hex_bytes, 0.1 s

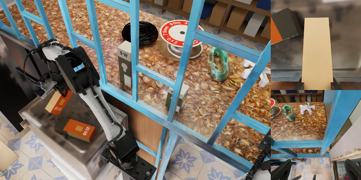R 399 503 235, 49 55 68, 81 0 -59, 94. L -343 776 611, -6 98 -17, -79 6 61, 33. Camera 828, 0 78 63, 100 0 0

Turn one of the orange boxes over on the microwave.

80080080080080080000080280082B7E18C87E4B2A
